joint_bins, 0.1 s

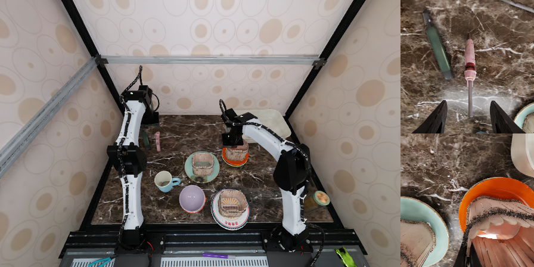R joints 28 123 112 -68 1 23, 413 -97 111, 17 7 -98, 7 -100 -6, 4. L joints 0 138 152 -89 -2 -7, 502 312 176, 25 3 -97, 12 -99 0, 50. Camera -57 66 794, 64 -2 -77, -1 -100 1

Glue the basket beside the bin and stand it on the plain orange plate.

128 128 128 128 128 128 0 128 128 128 128 128 128 139
